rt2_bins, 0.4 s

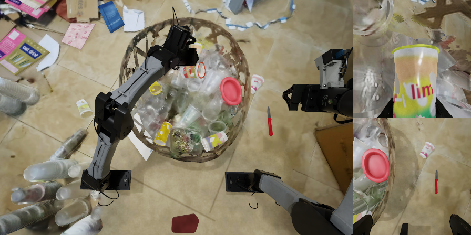R 274 -358 505, 48 0 -88, 0 -100 0, 92. L 523 -58 315, 46 -51 -72, -25 -86 45, 43. Camera 82 2 964, 25 1 -97, 1 -100 -1

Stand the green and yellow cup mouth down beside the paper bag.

0 128 128 128 128 128 128 0 125 130 134 129 130 128 142
